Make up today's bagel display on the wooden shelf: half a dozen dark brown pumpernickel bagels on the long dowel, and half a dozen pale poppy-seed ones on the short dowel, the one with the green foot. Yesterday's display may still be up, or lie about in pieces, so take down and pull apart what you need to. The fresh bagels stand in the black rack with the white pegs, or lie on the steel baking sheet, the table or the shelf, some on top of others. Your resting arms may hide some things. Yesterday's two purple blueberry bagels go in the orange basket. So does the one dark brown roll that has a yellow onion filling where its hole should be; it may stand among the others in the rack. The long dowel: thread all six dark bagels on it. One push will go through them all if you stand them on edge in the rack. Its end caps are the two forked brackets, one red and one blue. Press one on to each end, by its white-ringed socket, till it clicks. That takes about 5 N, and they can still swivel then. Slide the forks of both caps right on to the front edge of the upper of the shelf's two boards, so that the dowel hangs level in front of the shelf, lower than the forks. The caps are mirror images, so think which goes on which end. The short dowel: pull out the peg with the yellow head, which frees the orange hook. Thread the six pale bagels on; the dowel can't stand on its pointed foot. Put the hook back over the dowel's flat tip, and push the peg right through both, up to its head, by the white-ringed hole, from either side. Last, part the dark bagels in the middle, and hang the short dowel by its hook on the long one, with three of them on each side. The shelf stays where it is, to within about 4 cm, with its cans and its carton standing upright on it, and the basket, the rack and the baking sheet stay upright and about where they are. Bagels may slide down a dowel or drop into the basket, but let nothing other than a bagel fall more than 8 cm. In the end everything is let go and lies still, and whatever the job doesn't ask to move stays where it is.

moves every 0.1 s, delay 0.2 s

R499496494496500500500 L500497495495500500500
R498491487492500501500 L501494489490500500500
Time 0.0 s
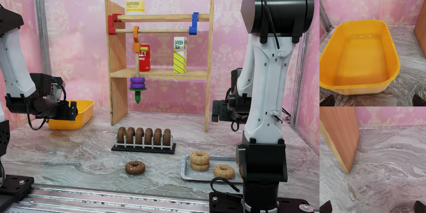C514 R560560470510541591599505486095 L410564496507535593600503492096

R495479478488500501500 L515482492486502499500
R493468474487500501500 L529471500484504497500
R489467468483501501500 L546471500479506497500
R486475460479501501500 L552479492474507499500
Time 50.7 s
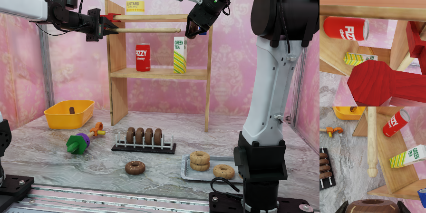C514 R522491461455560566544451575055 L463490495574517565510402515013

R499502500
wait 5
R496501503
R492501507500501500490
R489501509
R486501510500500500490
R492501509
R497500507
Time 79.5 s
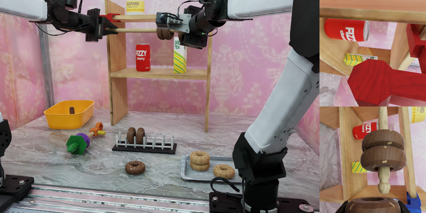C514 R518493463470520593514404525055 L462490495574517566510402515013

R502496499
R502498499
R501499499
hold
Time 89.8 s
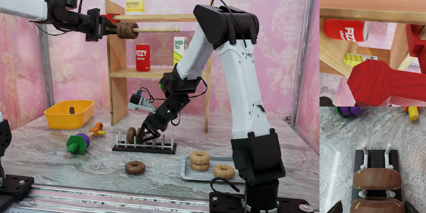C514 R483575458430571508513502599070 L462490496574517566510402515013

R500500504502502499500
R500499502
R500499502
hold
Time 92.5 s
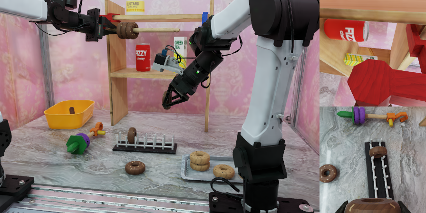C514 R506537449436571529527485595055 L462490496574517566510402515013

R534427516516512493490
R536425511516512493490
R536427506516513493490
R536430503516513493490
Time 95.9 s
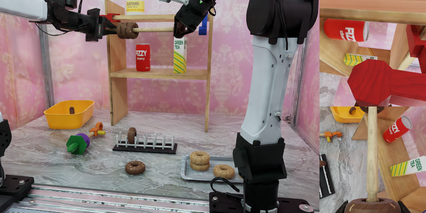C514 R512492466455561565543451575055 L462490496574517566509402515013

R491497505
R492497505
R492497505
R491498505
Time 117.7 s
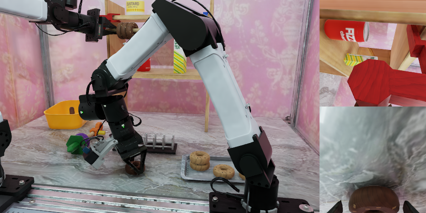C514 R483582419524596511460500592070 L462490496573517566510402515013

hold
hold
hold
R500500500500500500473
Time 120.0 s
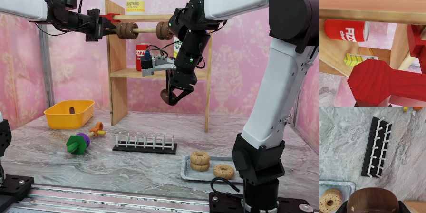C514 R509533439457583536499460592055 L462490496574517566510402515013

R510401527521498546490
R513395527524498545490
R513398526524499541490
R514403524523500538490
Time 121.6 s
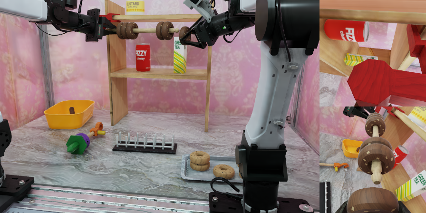C514 R518494462423524559544454577055 L462490496574517566510402515013

R498488497504499501490
R499493497
R499497497
R499500497
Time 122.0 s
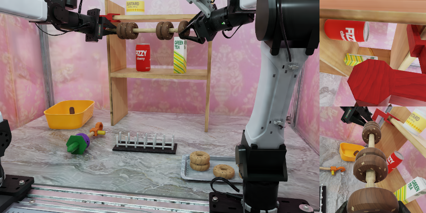C514 R517490462423520560545450574055 L462490496574517566510402515013

R500501498
R500502499
R500503499
R500503500
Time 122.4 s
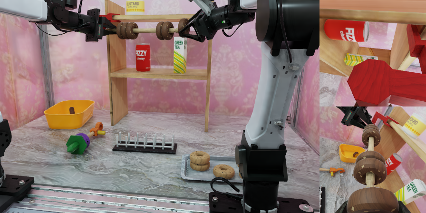C514 R517489462422520560544450574055 L462490496574517566510402515013

R500503500
R501503500
R501503500
R500503500
R500503500
R500505500
R500507500500500500490
R500506500
hold
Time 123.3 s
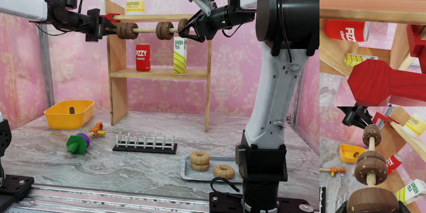C514 R517491461422520559544451575055 L462490496574517566510402515013

R500498501
R500497501
R500498500
hold
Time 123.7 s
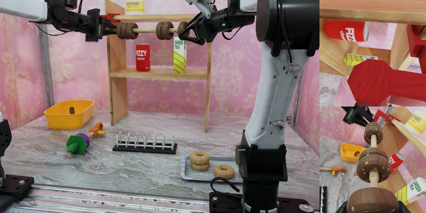C514 R517491461422520559544450575055 L462490496574517566510402515013

hold
hold
hold
hold
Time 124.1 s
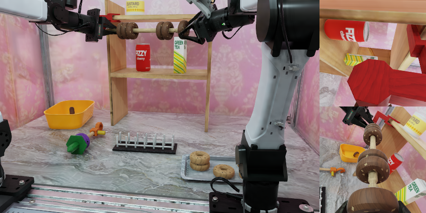C514 R517491461422519560544450574055 L462490496574517566510402515013

R498500502
R496500503
R493500505
R492500506
R489500511
R487501515
R483500516
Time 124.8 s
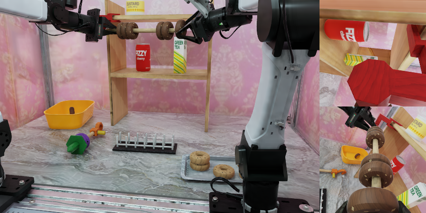C514 R515491461421519559543449575055 L462490496573517566510402515013

R482497514
R485494512
R491494511 L500498501
R493494510 L500498501
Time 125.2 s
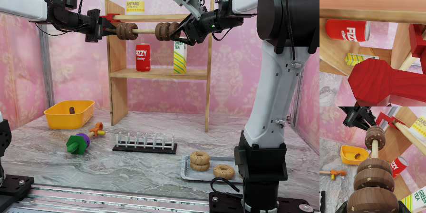C514 R510492464421520558543450575055 L462491495574518565511402515013

R493495510 L500498501
R492495510 L500498501
R491496511 L500498501
R492496510 L500498501
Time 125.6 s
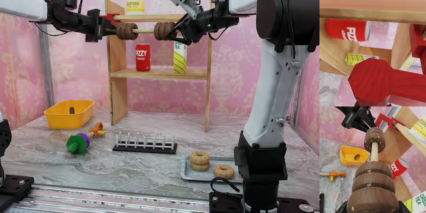C514 R508492466421520559543450575055 L462491495574518565510402515013

R494496508
R497496507
R498497506
R498497506
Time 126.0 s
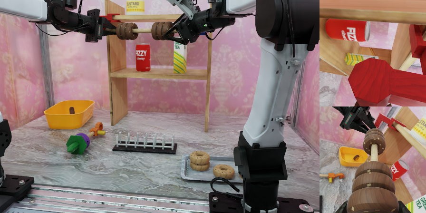C514 R506491467422520559543450575055 L462491495574518565510402516013

R498497506
R499497505
R500498503
R501499501
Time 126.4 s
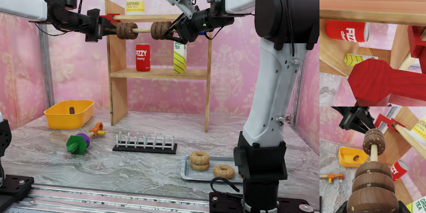C514 R505491468422520559543450575055 L462490496573517566510402515013

hold
hold
hold
hold
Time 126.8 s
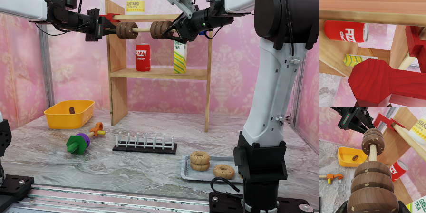C514 R505491468422520559544450574055 L462490496573517566509402515013

R500500500500500500520
R500500500500500500520
R500500500500500500514
hold
hold
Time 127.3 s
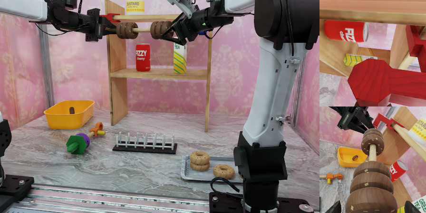C514 R505491468422520559544450574074 L462490496573517566509402515013

hold
R510501491499498500500
R520502483499497500500
R532501476501496499500
R539500471504496498500
R541491471513495492500
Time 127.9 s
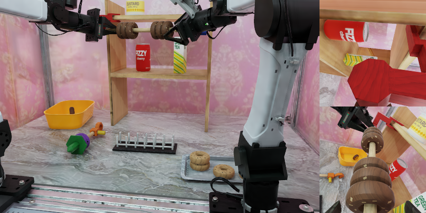C514 R511490467423519560545450574074 L462490496573517566509402515013

R541483473522495487500
R542471485533497480500 L501500501499498500490
R541457493543498475500 L502500503499495500490
R539461515548499470500 L503500504500494500490
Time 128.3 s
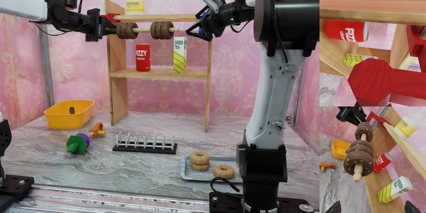C514 R528484462426516565541434563074 L462490496573517566510402515013

R539471534549501467500 L503499505500493500490
R536494551541502470500 L501498506500492499490
R534507557535503473500 L501498507500492499490
R525510545527502479500 L501498508500492499490
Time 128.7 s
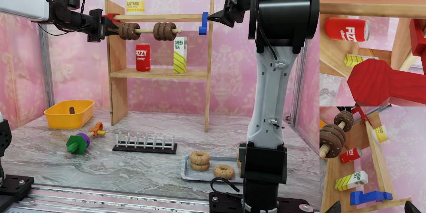C514 R541474471431506572519405526074 L464491495571518568510402515013

R519505533522502484500 L502497508500492498490
R511497515516502489500 L502497508500491498490
R507493506511501492500 L503497509500491498490
R505493501508501495500 L502496510500491498490
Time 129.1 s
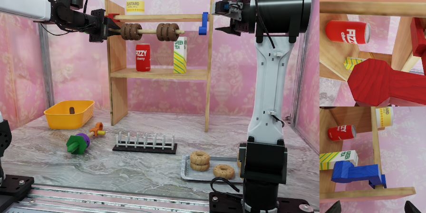C514 R547480483432503573505401509074 L466491496567519572510402516013

R505496501505501496500 L502496510501491498490
R505501501503501497500 L501495510501491498490
R505502501 L502495510501491498490
R504502501 L502495511501491498490
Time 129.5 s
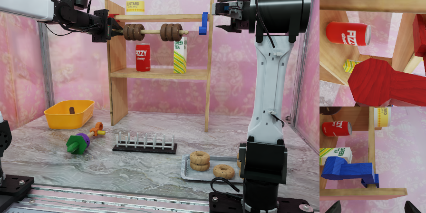C514 R547478483432501573502400503074 L467491496563519576509402517013

R502502501 L502495511501491498490
R501502501 L502495511501491498490
R501502501 L502495511502491498490
L502495511502491498490
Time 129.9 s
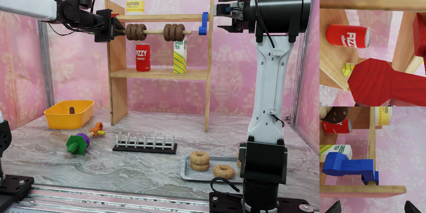C514 R548478484433501574500400501074 L468491497558520579508402518013

L503495511502491497490
L504495511502492497490
L505495511502493497490
L504495510502494497490
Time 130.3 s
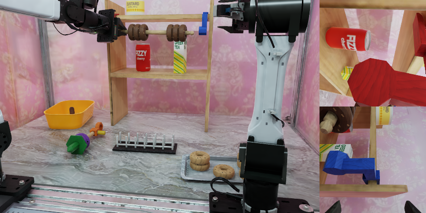C514 R548478484433501574500400501074 L470491498553520582507402519013

L502495509502496497490
L501495509502497497490
L501496508502498498490
L501495508502498498490
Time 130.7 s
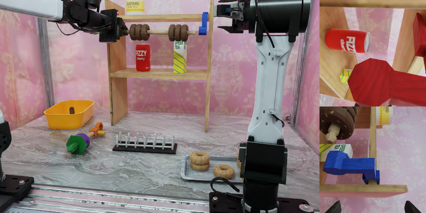C514 R548478484433501574500400501074 L470491498551520584507402519013

L501495508502498498490
L501496507502498498490
L501496506502499498490
L501496504
L501496502
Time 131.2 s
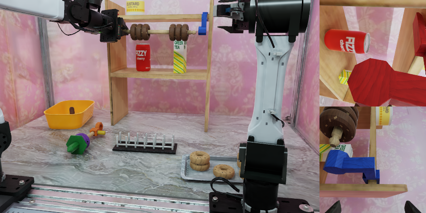C514 R548478484433501574500400501074 L471491500550519585506402519013

L501497500
L501497500
L500497500
L500497499
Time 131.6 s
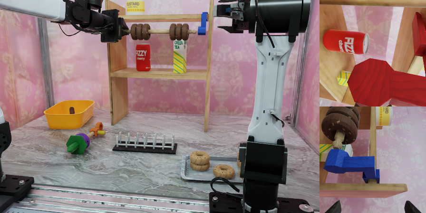C514 R548478484433501574500400501074 L471491500549518585505402518013

L501497499
L501497499
L500497499
L500497499
L500497499
L501497499
L501498499
L499502498
L497505498
L497506498498499502490
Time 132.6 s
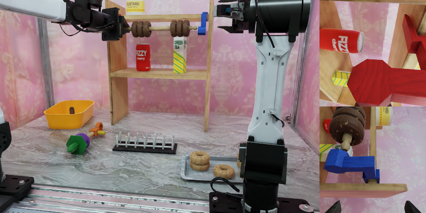C514 R548478484433501574500400501074 L472489501550514585502401515013

L498506498498499502490
L498506498498499502490
R496500507500501501472 L497506499498499502490
R492500514500502501472 L497505499
R489500521501502501485 L497503499
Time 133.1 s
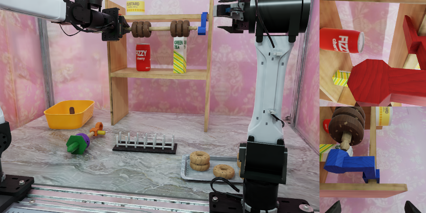C514 R548478484433501574500400501061 L471490500550516585503401516013

R486498524 L498501499
R485494523 L498500499
R485492521503502499500
R485492515503501499500
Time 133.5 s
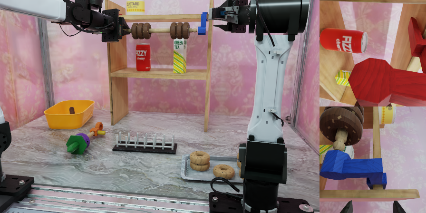C514 R545481491433501574501400503046 L471491500550517585504402517013

R487493511
R487494507 L499499499
R486494506
R489494504
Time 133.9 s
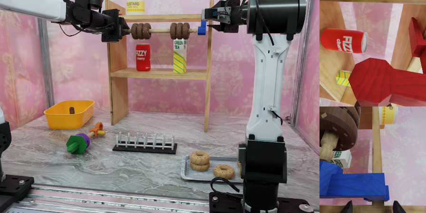C514 R540480494433501574501400502046 L471491500550517585504402517013

R494494503
R498494503
R499494502
R498494502
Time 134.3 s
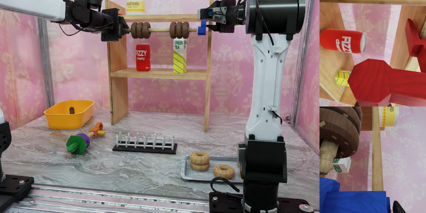C514 R538480495433501574501400502046 L471490500550517585504402517013

R498495501
R498496501
hold
hold
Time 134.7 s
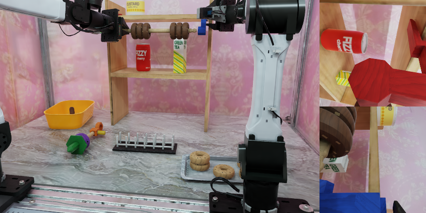C514 R538479495434500575501400501046 L471490500550517585504402517013

hold
hold
R500501500500500500472
R500501500500500500472
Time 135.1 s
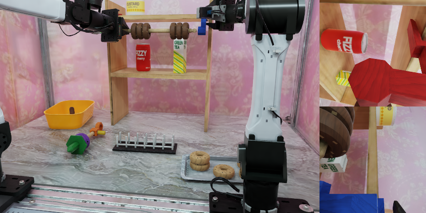C514 R538478495434500575501400501046 L471490500550517585504402517013

R500500500500500500486
R500500499500500500490
R500500499500500500490
R500500499500500500490
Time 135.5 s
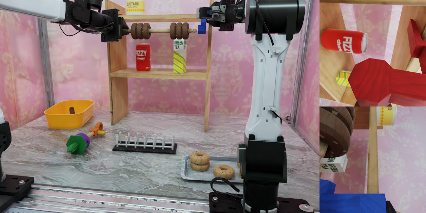C514 R538479495434500575501400501029 L471490500550517585504402517013

R499500496 L500498500
R498500493 L500497500
R498500494 L500497500
R499500494 L500497500
R499499494 L500497500
R499499494 L500497500
R499499494 L500497500
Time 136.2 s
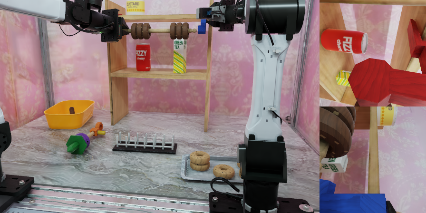C514 R538479495434500575501400501029 L471490500550517585504402517013

R499499494 L500497500
R499499494 L500497500
R499499496 L501497500
R499499497 L500497500
L500497500
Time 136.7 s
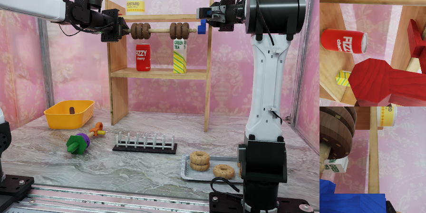C514 R537479494434500575500400500029 L471490500550517585504402517013

L500498500
hold
hold
hold
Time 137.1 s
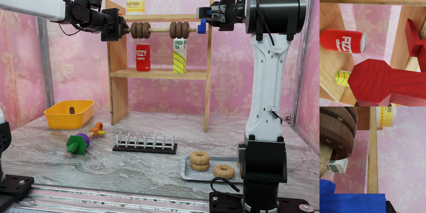C514 R537478494434500575500400500029 L471490500550517585504402517013

R498500500 L500499500
R496500500 L501499500
R494501501
R493501501 L502499500
R493501502 L502500500
R492500503 L502501500
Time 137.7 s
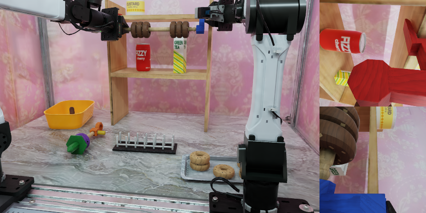C514 R535479494433500574500400501029 L471489500550517585504402517013

R491500503 L502500501
R490500502 L503500501
R491500502 L503500500
R489499502 L504500500
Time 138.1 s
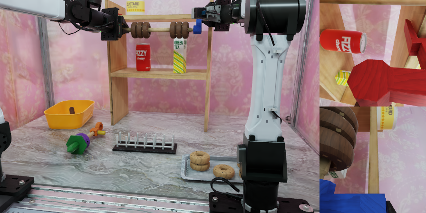C514 R534479495435500576500400501029 L471489500549517585505402517013

R487500501 L505500500
R486499500500497500490 L506500500
R486499499500496501490 L506500499
R486499498500495501490 L507500499
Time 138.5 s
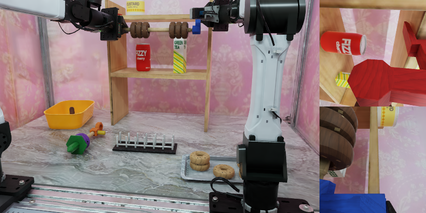C514 R534479496437500578500400500029 L470489500548517586505402517013

R487499498500494501490 L507500499
R487499497500494501490 L508500499
R486500497500494501490 L508501499
R487499497500494501490 L507501499
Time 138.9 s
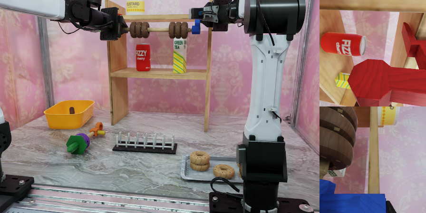C514 R533479496438500578500400500029 L470489501547517586505402517013

R488500498500494501490 L507501499
R492500499500496500490 L505501500
R495500499499497500490 L504502501
R495500499499497500490 L504502501
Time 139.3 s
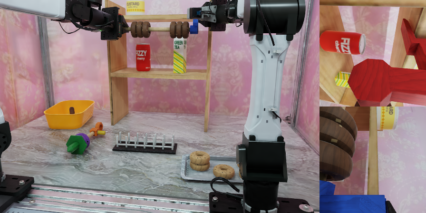C514 R531479496436500577500400500029 L471489500548517586505402517013

R495500499499497500490 L504501501
R496500499 L504501501
R495500499 L503501500
R495500498 L503501499
R495500497 L503501499
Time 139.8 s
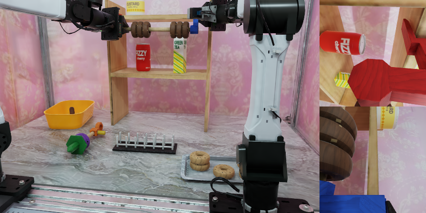C514 R532479496436500577500400500029 L471489501548517586505402517013

R495501497 L503501499
R495500497 L503501499
R495500497 L503501499
R495500497 L503501499
R495500497 L503501499
R495500497 L503501499
R496500499 L503501500
R497500501 L502501501
R498500502 L502501502
R499500502 L502501503
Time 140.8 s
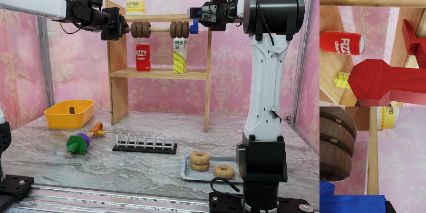C514 R532479496436500577500400501029 L471489501548517586505402517013

R500500503 L502500503
R501500503 L502500503
R501500503 L501500504
R502500503 L501500504
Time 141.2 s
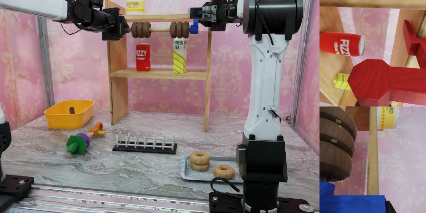C514 R532479498435500576500400501029 L471489502547517587504402517013

R502500502 L500500502
R502500501
R502500501
R502500501
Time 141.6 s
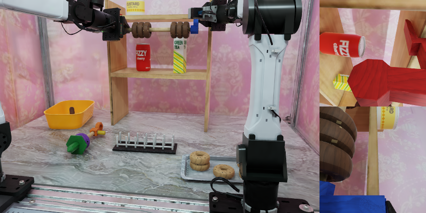C514 R532479498434500575500400501029 L471489503548517586504402517013

R502500501
R502500501
R502500501
R502500501
R502500501
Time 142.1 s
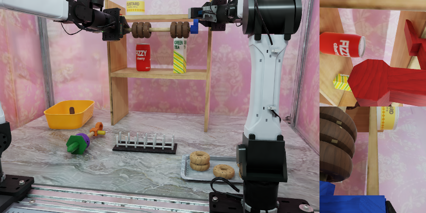C514 R531478498433500575500400501029 L471490503548517586504402517013

R502500501
R502500501
R502500501
R502500501
R502500501501501500524 L500499500500501500531
R502500501501501500524 L500499500500501500531
R504500502501502500516 L498501501500500501523
R508501504500504500500 L494512503497497504500
R508501504500504500500 L493513503497496505500
